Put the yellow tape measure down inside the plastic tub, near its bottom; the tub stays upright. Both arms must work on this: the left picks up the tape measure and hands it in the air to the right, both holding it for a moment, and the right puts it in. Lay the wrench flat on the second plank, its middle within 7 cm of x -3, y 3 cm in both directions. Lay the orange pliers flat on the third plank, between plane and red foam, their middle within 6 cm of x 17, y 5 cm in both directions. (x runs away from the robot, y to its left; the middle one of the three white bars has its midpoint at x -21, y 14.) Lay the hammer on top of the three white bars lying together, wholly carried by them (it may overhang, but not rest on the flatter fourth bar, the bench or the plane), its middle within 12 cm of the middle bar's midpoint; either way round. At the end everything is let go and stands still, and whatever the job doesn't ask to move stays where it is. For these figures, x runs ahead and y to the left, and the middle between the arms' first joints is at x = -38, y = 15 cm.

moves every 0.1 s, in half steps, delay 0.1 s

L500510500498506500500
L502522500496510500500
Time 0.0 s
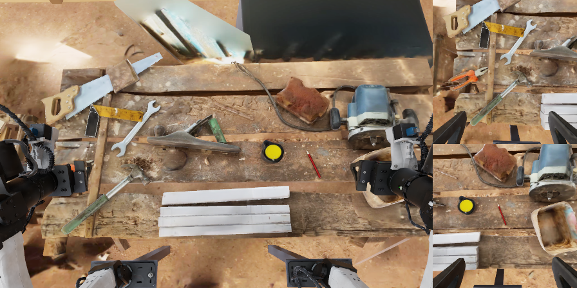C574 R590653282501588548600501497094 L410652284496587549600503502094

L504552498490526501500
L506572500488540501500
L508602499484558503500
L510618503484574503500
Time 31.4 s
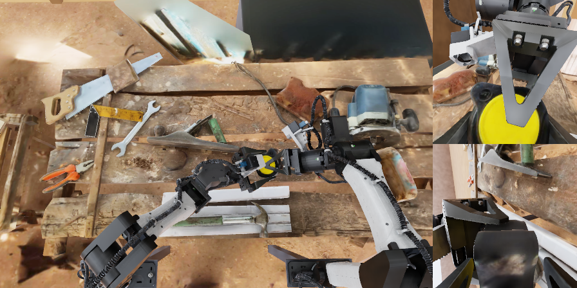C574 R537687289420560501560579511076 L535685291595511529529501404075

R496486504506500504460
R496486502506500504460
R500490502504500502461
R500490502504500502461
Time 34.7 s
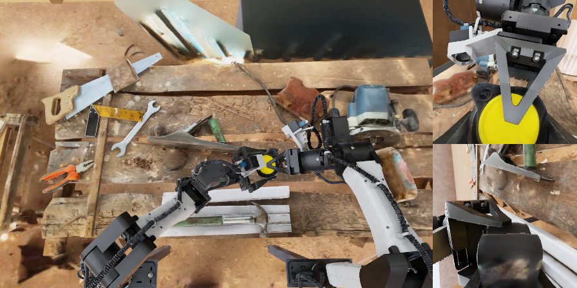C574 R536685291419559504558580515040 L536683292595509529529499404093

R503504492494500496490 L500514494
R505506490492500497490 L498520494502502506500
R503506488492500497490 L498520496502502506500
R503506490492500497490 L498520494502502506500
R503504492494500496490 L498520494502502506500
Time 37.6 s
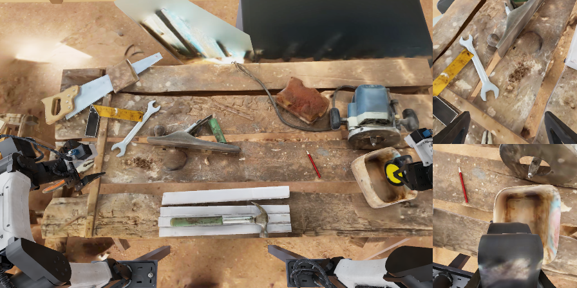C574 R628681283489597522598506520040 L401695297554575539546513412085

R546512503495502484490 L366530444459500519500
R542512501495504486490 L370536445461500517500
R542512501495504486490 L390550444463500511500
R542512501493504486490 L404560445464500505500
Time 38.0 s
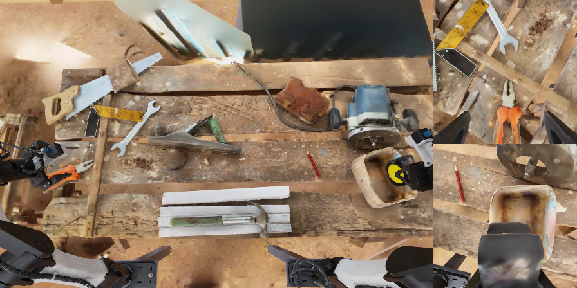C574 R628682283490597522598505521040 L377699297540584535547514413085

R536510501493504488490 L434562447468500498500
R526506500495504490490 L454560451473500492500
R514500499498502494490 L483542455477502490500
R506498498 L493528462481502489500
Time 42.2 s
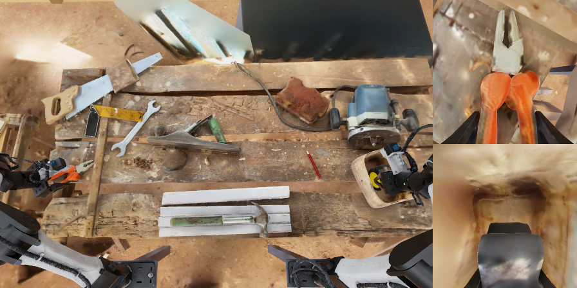C574 R633718283497598520599499517040 L364730291539589523546503411063

R496504498 L506510502
L506510502
L506510502
L506510502
L506510502
L506510502
L506510502
L506510502
R500498500500500500518 L504490506502498500490
R500498500500500500518 L503468508506498500490
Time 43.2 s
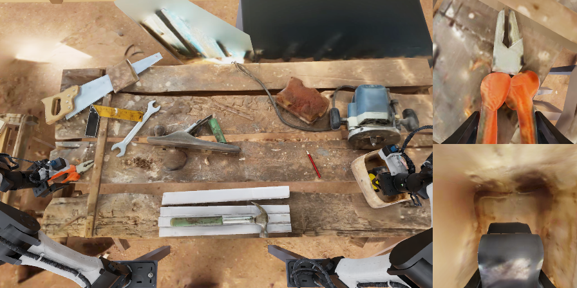C574 R633718283497598520599500517040 L364730291539589523546503411063

R500498500500500500516 L503432510510498499490
L503398512512498499490
R500490500 L505364510514498501490
R500482500 L507332510516498503490
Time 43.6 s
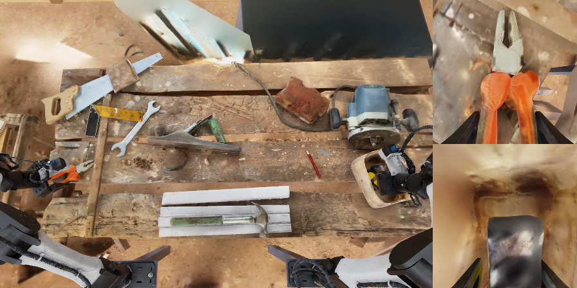C574 R633718283497598520599500517056 L364729291540589523546502411063

R500460500 L511300507521496507490
R502436502 L518280503523496508490
R502402502 L548280500523498506490
R500380500 L576294498520500503490
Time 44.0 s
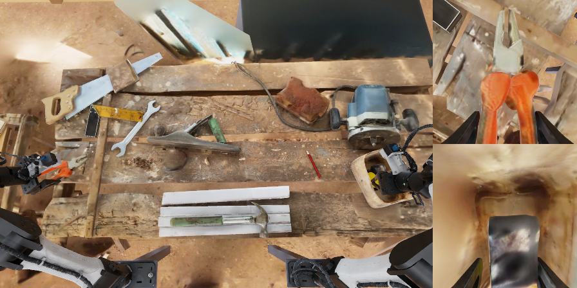C574 R634715283497598519599500517056 L363714292536590526546507411063

R493366492 L622332499518504497490
R487366487 L652360501516506493490
R483384481 L678394499515506489490
R480400477494500504500 L685416502517506487490
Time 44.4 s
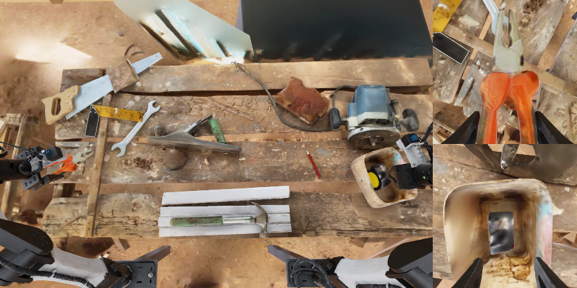C574 R636695286500597523598496517056 L383698293536590524540508409063

R478428476492500507500 L681428511521504488490
R480444477494500506500 L670430526527502490490
R482464479494500504500 L667426536531500490490
R485476483 L667426540531498488490
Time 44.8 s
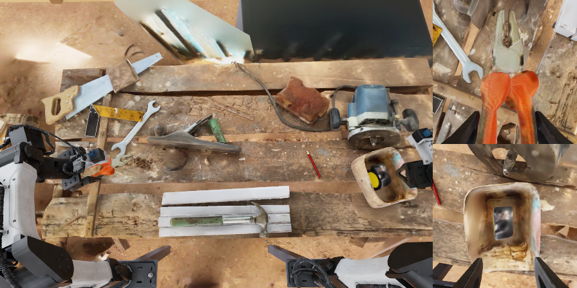C574 R635688285498598522599498517056 L409698291540590517532503405063

R489482487 L669424540531498484490
R493482490 L669424540531498482490
R493482492 L670422542531498480490
R496482494 L672420542531498480490
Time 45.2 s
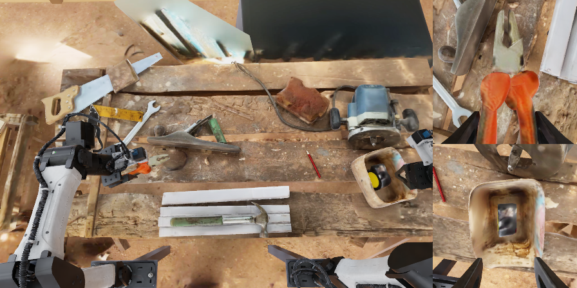C574 R634687284497598520599500517056 L437698292542590514526503404063

R498486496 L674416545532498478490
R498488498 L676416547532498478490
R500492500 L674414551530498476490
R500494500 L675414559528498476490
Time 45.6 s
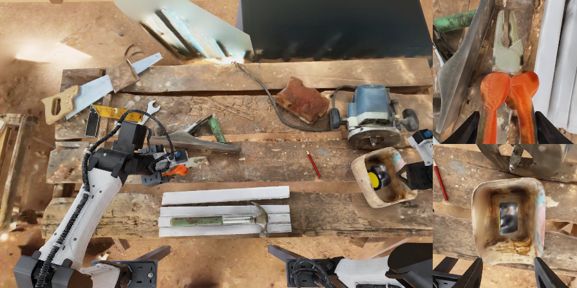C574 R634686283497598519599500517056 L466697291545589512520503402063

L680410571530496474490
L684402573532498472490
L688396570532498470490
L690392568530500468490
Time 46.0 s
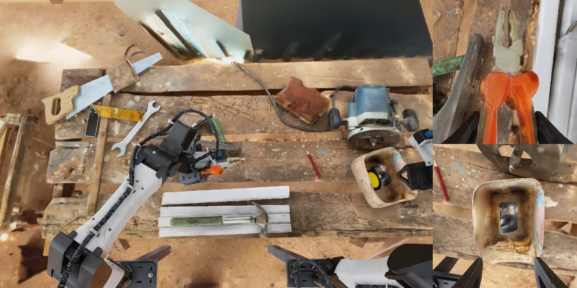C574 R634685283497598520599500517056 L495698293546589509515503401063

L689392564528500468490
L687392560528502466490
L670410552524502470490
L652426543518502475490
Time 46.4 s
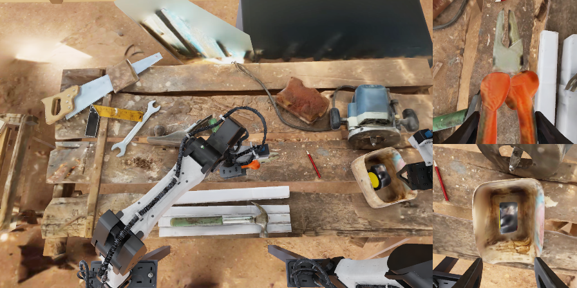C574 R634685283497598520599500517056 L524698297550586511511506401063

L611460538511500481490
L581486536507498487490
L547500533505498490490
L533502534507496489490
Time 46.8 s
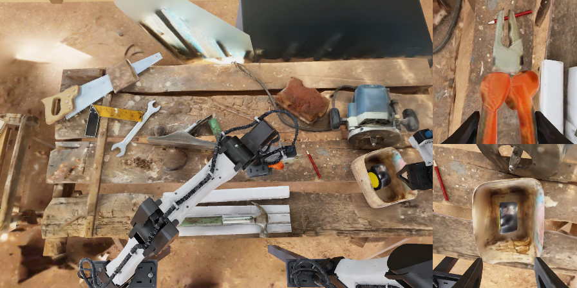C574 R634685283497598520599500517056 L538710297547588506509502400063

L527490538513496485490
L531480542516498479490
L533478546518498475490
L538482549520500472490
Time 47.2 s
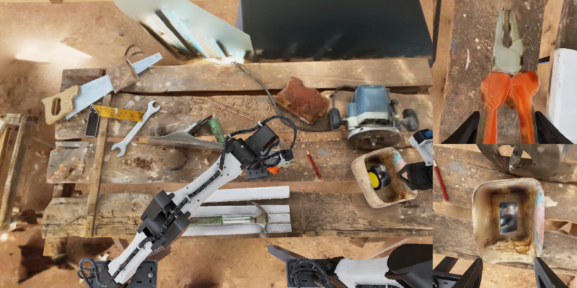C574 R634685283497598520599499517056 L537720297542591503510499401063

L540478551522500472490
L542470551522500470490
L542456551522500472490
L542448551522500472490
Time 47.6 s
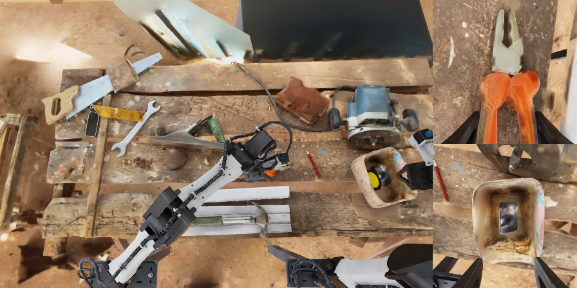C574 R634685283497598520599499517056 L536729296541591503510498401063

L525476534513498485490
L509508519506498498490
L507506520506498498490
L507504520506498496490
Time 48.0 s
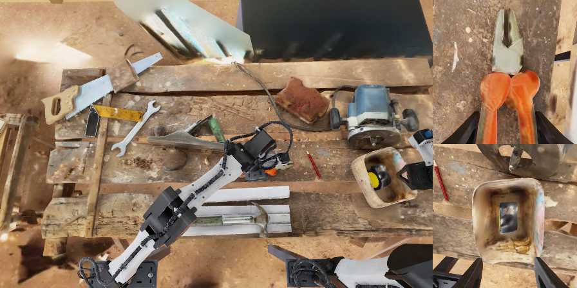C574 R634685283497598520599499517056 L537729297542591504510500401063

L507504520504498496490
L507504520504498496490
L507504520504498496490
L507504520504498496490
L507504520504498496490
L507504520504498496490
L517480535511498491514
L524458552519496485510
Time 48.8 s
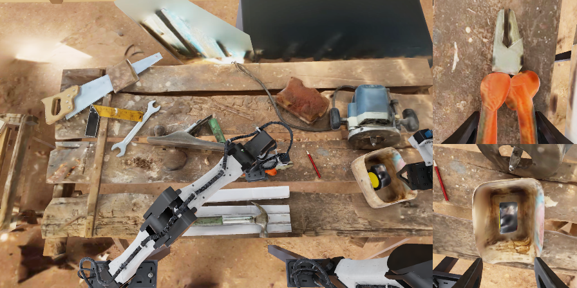C574 R634685283497598520599499517056 L537729297542591504510500401063

L524444554519496483509
L524430556521496482500
R492502501502496502523 L518404553519496483500
R484502503502492502523 L510384547519498485500
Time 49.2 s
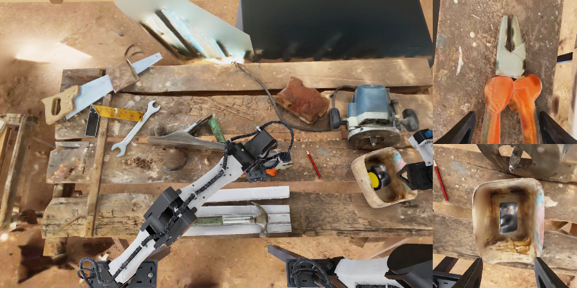C574 R634685283497598520599499517061 L539728299543590506510502401073

R464504505506482504513 L483358543517496487500
R444506506509472507500 L455334539515496489500
R417508510515456511500 L417312548517490487500
R397510518521444514500 L392286562521484482500
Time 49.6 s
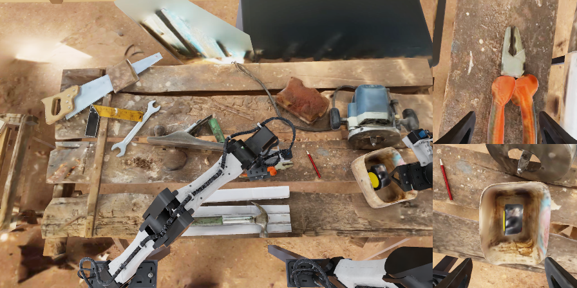C574 R629685284496598521597499523078 L537722300543590507511502401073

R375512523525432516500 L361304568521476482500
R366510528529424518500 L340346564517472487500
R364510530530422520500 L330398557512468493500
R364512528530422522500 L332428555512466495500
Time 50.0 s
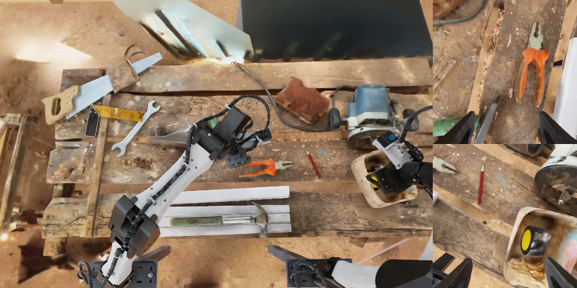C574 R612686286484595526586501552078 L516702308544588516526505403073

R362516526528422526500 L332434558514464493500
R359518524526422528500 L332428564520460493500
R357518525524422530500 L331418575525460490473
R357520521521422535500 L331414579529460492473
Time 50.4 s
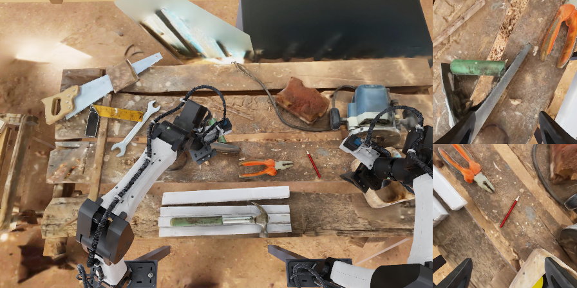C574 R592688291466590527560500580078 L488704313537591519545500410067

R359530518517422537500 L331418577527460492486
R363544516511424537500 L333422572528462494500
R373556513507432536500 L330430567526462498500
R383558513506440534500 L328432563526464500500
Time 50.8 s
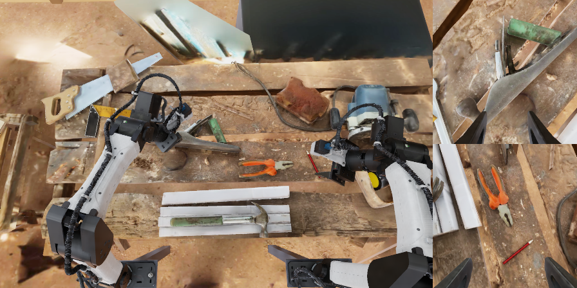C574 R569693296445583514522498597078 L458702322530591528567501426047

R394562510506452530500 L332442560526466500500
R404570509504460528500 L336454558526470502500
R418578504500472524500 L359486550520478503500
R430582503497482520500 L379518543516484503500
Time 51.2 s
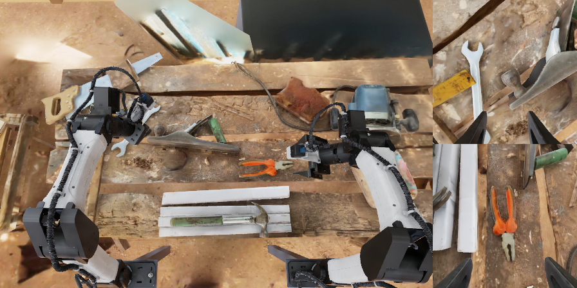C574 R556700298438578506502495600078 L435702327524591534579502439047

R448574500497492516500 L412544533510494501500
R458564501497496514500 L434560523506500500500
R468550500495500512500 L459544517506504498500
R476544498491500513500 L475524516510504497500
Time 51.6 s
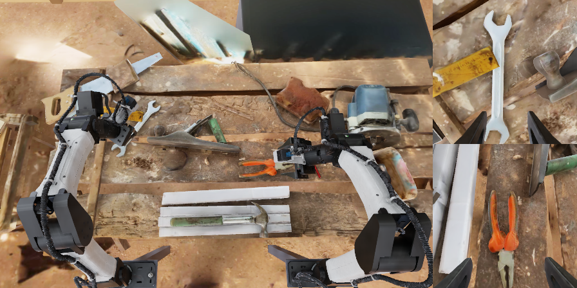C574 R549708300436577504496492600078 L423714328521593531583500444047

R481536491489500513500 L484494521514504497500
R485530487487500513500 L486480525516504497500
R487526483485500513500 L486472529518504497500
R487526481485500513500 L486470529518504497500
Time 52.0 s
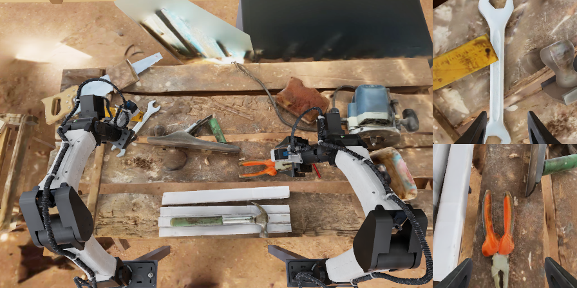C574 R548710301436576506496489599078 L422718327521593529583499444047

R486526479485500511500 L486470527518502497500
R486526479485500511500 L486470527518502497500
R489522483485500509500 L488472523516502497500
R491510489490500507500 L491476519512502497500
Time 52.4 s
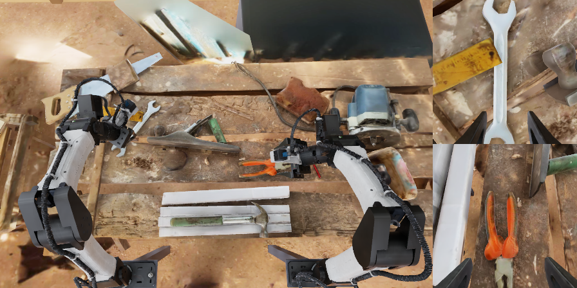C574 R548712300434575503496493600078 L421718328522592532582500443047

R496500494496500504500 L497478512508502499500
R498496496 L501480510506502500500
R500498496 L501482508
L499482508
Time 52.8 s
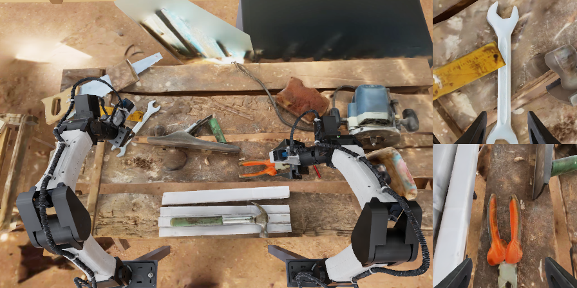C574 R547713299432573501497495600078 L420717329524591533582500442047

L498484506
L498486504
L498490502
L500490500
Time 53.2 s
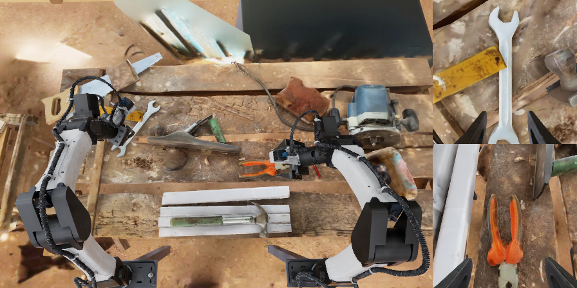C574 R547713299432573501497496600078 L420716330524591535582501442047

L500492500
L500492500
L500492500
L500494498
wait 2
L500504498
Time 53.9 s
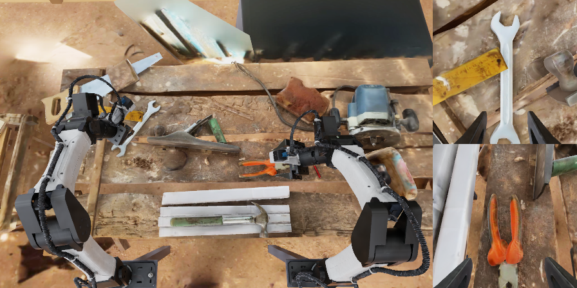C574 R547713299432573501497496600078 L420715330523590536582502442046

L500504496
L500504496
R500506498 L502514500
R498512498 L502524502
R492530499 L505546508
R488546505 L507570514
R487562511506498500500 L509590515
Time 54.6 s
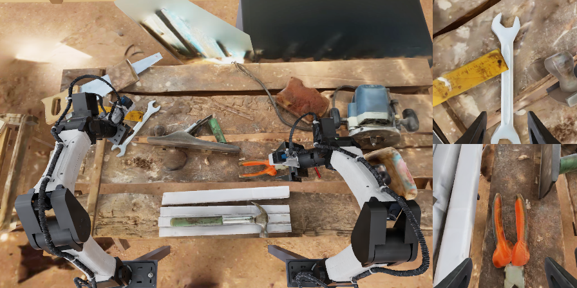C574 R546716297432573499496498600078 L420714331523590537582503442046

R487572515506498500500 L513614511492498501500
R489574519 L512620499488498499500
R491566519 L510612493488498499500
R495548520506500500500 L512590493492498501500
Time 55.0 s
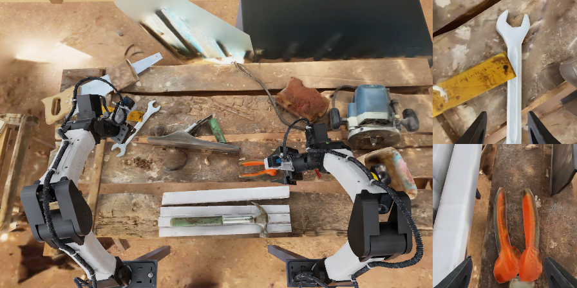C574 R544724296432573497495499600078 L420722334523589539582504443046

R497534520508500499500 L512578493492500501500
R499526518506500500500 L511570491492500501500
R499524514 L511566487490500501500
R499522512 L511564485488500499500
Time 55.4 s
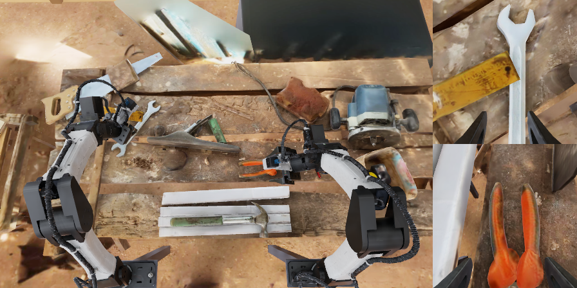C574 R544726297432573499495497600079 L419724335523589540582505443046

R499522510 L511564483488500499500
R501520510 L511564481488500499500
R499520510 L513564481488500499500
R501518508502500500460 L511558481488500499460
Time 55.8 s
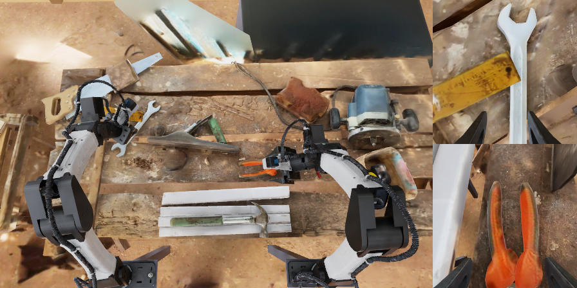C574 R544728297432573499495497600079 L420728334523589539582504443046

R500510506502500500460 L509536489492500501460
R500504502500500500460 L503522492494498502475
R500502498498500500460 L503522488492498501481
R500502498498500500460 L503522488492498501481
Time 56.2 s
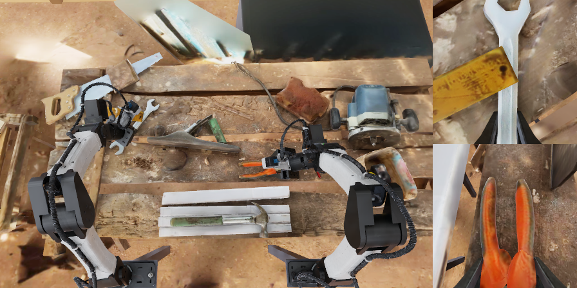C574 R544729298431573500495495600053 L421730335524589539582503443020

R502504498498502500460 L503522488492498501481
L503522488492498501490
L501522488492498501490
L501522488492498501490
L501522488492498501490
L501522488492498501490
L501522488492498501490
L501522488492498501490
L501522488492498501490
R496484504502500504490 L504504498498500500490
R495464510507500510490 L505486508504500500490
R493440515507500512490 L505468512506502500490
R491414517509500513490 L507450514508502499490
R488382521511500515490 L508438505504502502490
R486348527513500517490 L510426497502502506490
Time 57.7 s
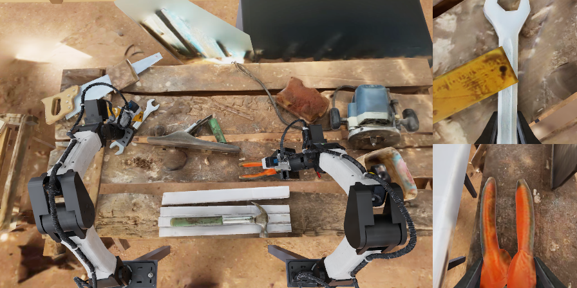C574 R544729298431573499495497600053 L421730335524589539582503443021

R482322549519502519490 L509422483497502508490
R480308562523502518490 L504418472495502512490
R473320574521506518490 L499412462495500512490
R470336578517508517490 L495410454499500510490
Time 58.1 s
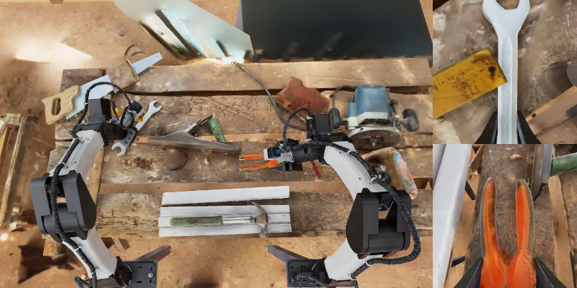C574 R543714306431573503496493600053 L423728332522592534581502442020

R467364591513512515490 L493390458506500506490
R461392601509512513490 L491370463512500501490
R457430603503514510490 L490336479522500498490
R459452601501516508490 L491312493528502496490
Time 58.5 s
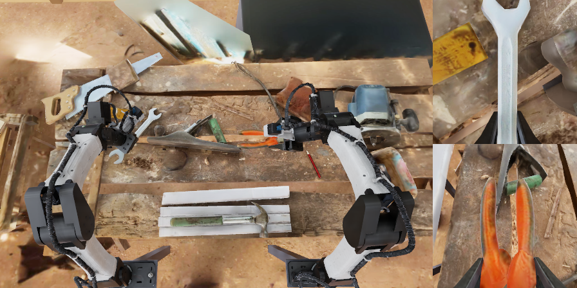C574 R540703319431571510503489599053 L424723324520594529581500442020

R467456591500516504490 L493316488526502494490
R470450586504514504490 L491326485520500493490
R477450566506512504490 L489360483513500491490
R481454545506508502490 L489386481510498493490
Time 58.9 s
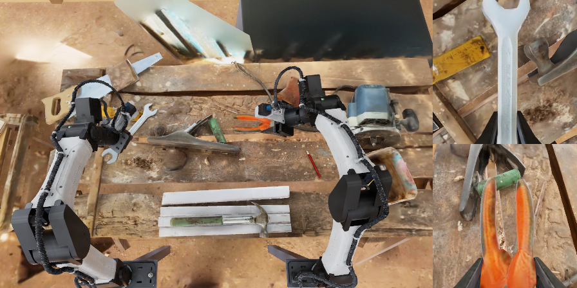C574 R537707333434574511511495599053 L423709322520593531582501442020

R486450525506504504490 L493404486510500493490
R485442519510500505490 L495410492514502495490
R485434517515498509490 L496408504520502495490
R485428519517498511490 L495408510522502494490
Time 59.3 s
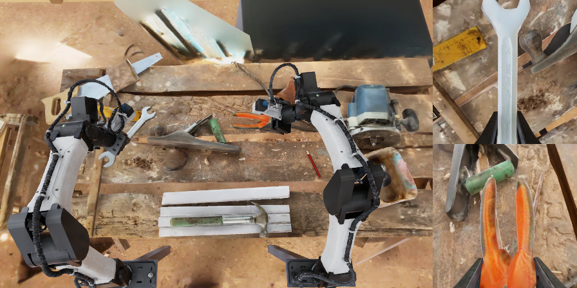C574 R537710334437577510515500599053 L423707318521594526582497443020

R484426521519496511490 L495408512524502494490
R484426521519496511490 L495408512524502496490
R483432519519496511490 L495412514524502496490
R485446511515496509490 L501428510520502499490
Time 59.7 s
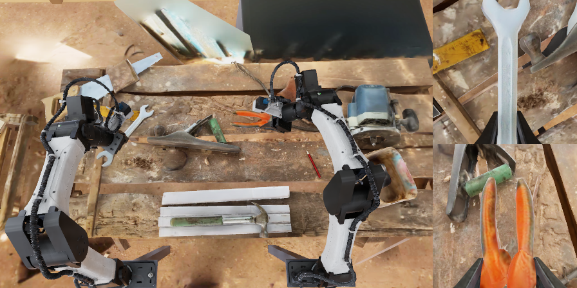C574 R537707336437577511515498599053 L422703319522593529583498444020

R488460503511496509490 L504456506512502499490
R490464503509496507490 L504486500
R494464504508498505490 L502506498
R496468504510498503490 L500510498
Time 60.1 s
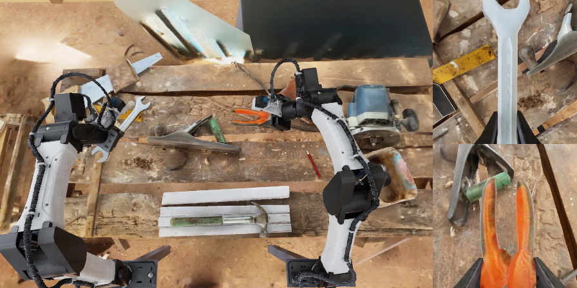C574 R535705336435575512514497599053 L422695320523590536582502443020

R498474502508500501490 L500510502
R500482500 L500510502
R500492500 L500508502
R500504500 L500508502
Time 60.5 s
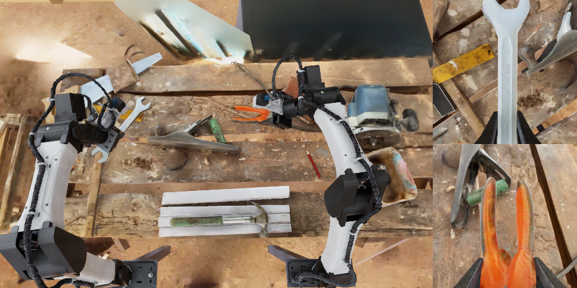C574 R535700337434573514514493599053 L422695320523591536582501443020

R502516500 L500508502
R502518500 L500508502
R502518500 L500508502
R502514500 L498508502
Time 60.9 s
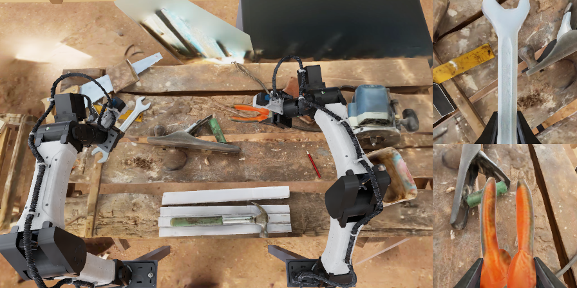C574 R535700337433573515514493599053 L422695320523591536582501443020

R502510500 L498508502
R502510500 L498508502
R502508500 L498508502
R502506500 L498508502
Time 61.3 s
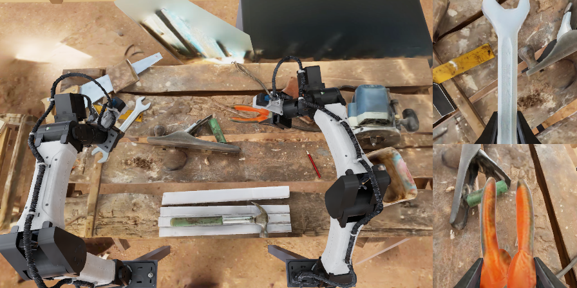C574 R535701337433573515514493599053 L422695320523591536582501443020

R502506500 L498508502
R501514510 L498508502
R499522518498502498490 L498508502
R493532545504508500490 L498506502
R487540569508512499490 L498504502
R481554598512518501490
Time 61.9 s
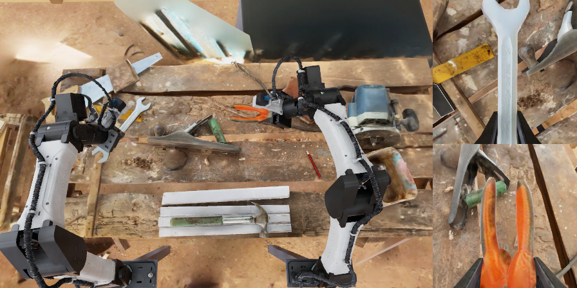C574 R534701339433572517515491598053 L422695320523591535582501443020

R478562614514522501490
R482568612514524499490
R488566605516524499490
R492566589510520497490
